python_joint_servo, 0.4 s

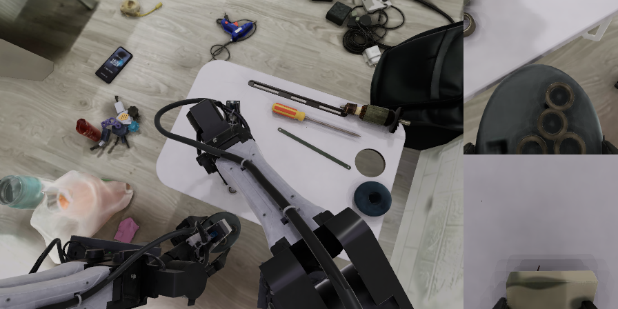R joints 39 105 64 -37 9 33, 296 -21 32, 25 1 -97, 9 -100 1, 47. L joints -81 73 10 7 -21 -27, 99 3 5, 45 -47 -76, -73 -68 -1, 86. Camera 141 -76 667, 23 9 -97, 12 -99 -6
right.servo_j([0.685, 1.840, 1.115, -0.652, 0.156, 0.580])
right.gripper.move(0.047)
left.servo_j([-1.413, 1.271, 0.177, 0.127, -0.373, -0.469])
left.gripper.move(0.086)

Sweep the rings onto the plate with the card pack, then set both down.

right.servo_j([0.705, 1.813, 1.074, -0.682, 0.132, 0.650])
right.gripper.move(0.002)
left.gripper.move(0.045)
